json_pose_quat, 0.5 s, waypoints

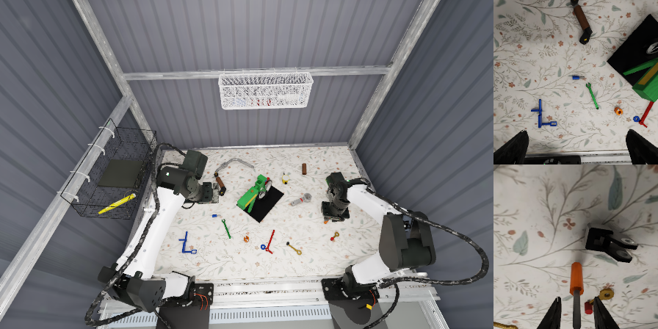R 255 -286 55, -1 0 -100, -16 -99 0, 31. L 267 230 255, 35 -4 -93, 0 -100 4, 93. Camera -118 74 898, 64 -1 -77, -3 -100 -1
{"right": {"position": [0.255, -0.286, 0.055], "rotation": [0.000, 0.997, -0.079, -0.005], "gripper": 0.031}, "left": {"position": [0.267, 0.230, 0.255], "rotation": [0.019, 0.983, 0.003, 0.180], "gripper": 0.093}}

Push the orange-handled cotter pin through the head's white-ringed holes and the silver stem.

{"right": {"position": [0.259, -0.286, 0.054], "rotation": [0.004, 0.997, -0.079, 0.009], "gripper": 0.030}, "left": {"position": [0.267, 0.231, 0.254], "rotation": [0.020, 0.984, 0.005, 0.179]}}
